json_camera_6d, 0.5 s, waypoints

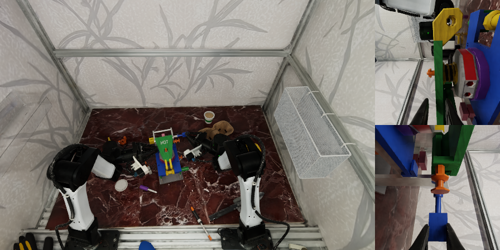R 1 52 952, -84 -42 35, -1 -63 -78, 23. L -151 113 871, 97 -20 14, 1 62 79, 23. Camera 892, 0 -63 -78
{"right": {"position": [0.001, 0.052, 0.952], "rotation": [-0.541, 0.654, -0.528, -0.006, -0.631, -0.776], "gripper": 0.023}, "left": {"position": [-0.151, 0.113, 0.871], "rotation": [0.246, 0.763, -0.598, 0.010, 0.615, 0.788], "gripper": 0.023}}

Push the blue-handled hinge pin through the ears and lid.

{"right": {"position": [-0.031, 0.067, 0.939], "rotation": [-0.472, 0.690, -0.549, -0.006, -0.625, -0.781], "gripper": 0.000}, "left": {"position": [-0.151, 0.113, 0.871], "rotation": [0.246, 0.764, -0.597, 0.011, 0.614, 0.789], "gripper": 0.023}}
